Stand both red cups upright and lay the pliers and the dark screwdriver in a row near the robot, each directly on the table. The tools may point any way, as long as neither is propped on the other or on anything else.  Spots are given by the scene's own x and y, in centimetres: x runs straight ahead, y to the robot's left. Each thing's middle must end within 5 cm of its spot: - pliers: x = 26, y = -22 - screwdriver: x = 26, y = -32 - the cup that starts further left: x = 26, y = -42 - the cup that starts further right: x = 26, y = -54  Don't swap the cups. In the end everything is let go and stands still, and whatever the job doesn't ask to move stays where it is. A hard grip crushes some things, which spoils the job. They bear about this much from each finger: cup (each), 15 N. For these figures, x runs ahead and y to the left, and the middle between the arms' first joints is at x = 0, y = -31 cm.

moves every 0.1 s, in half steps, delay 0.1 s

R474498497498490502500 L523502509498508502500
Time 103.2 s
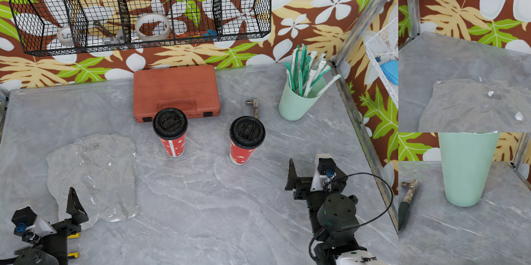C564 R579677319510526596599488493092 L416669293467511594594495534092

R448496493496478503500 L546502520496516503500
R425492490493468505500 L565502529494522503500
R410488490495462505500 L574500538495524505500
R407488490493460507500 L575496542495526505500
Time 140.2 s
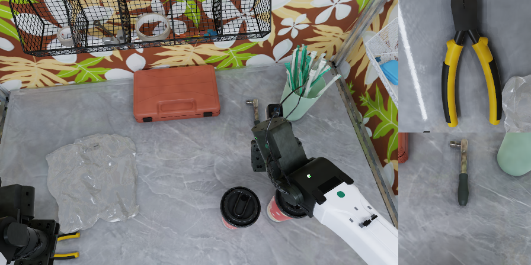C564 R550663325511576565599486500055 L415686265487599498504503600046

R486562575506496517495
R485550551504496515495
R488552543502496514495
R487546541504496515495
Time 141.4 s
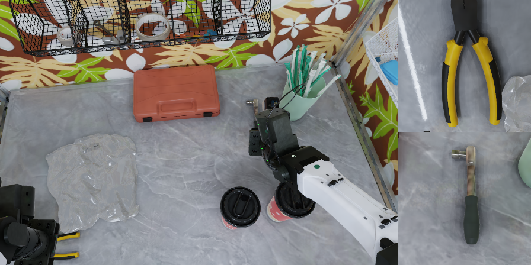C564 R550680339505575566600495499045 L415686265487599498504503600046

R498530512496500503500
R500534512496500503500
R499532510494500503500
R497524510495498505500
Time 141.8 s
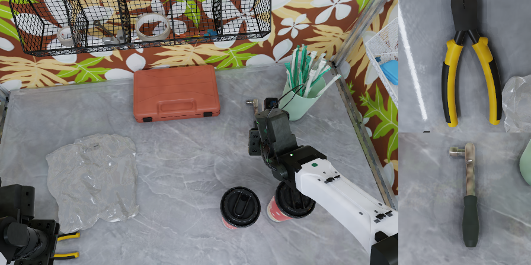C564 R551683340505576565600494498045 L415686265487599498504503600046

R495516507497498506500
R495512507
R495512507
R495512507
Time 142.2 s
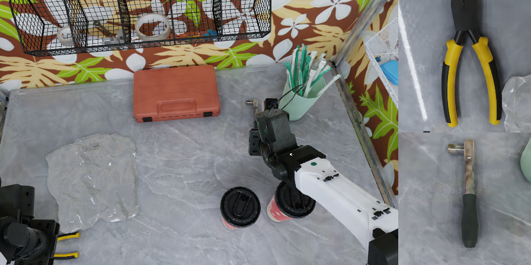C564 R551684340505576564600495499045 L415686265487599498504503600046

R495512507
R495508505
R496500503
R497494506
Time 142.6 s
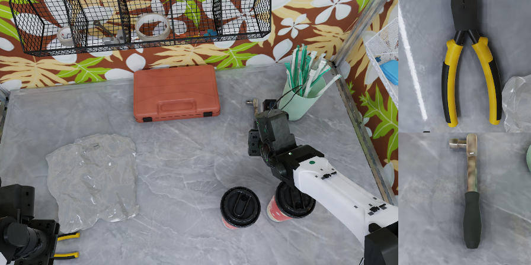C564 R551686340503577563600496499045 L415686265487599498504503600046

R499494504
R499494504
R499494504
R500496502
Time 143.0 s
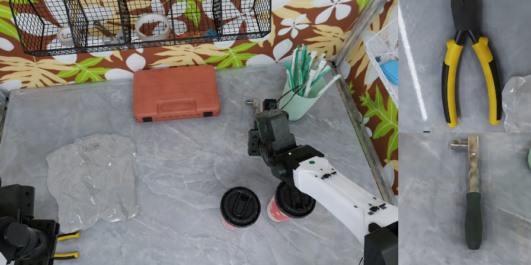C564 R550686341503577564600497500045 L415686265487599498504503600046

hold
hold
hold
R501508522499506492500 L480508497
R500516546496510485500 L460516497501500496500
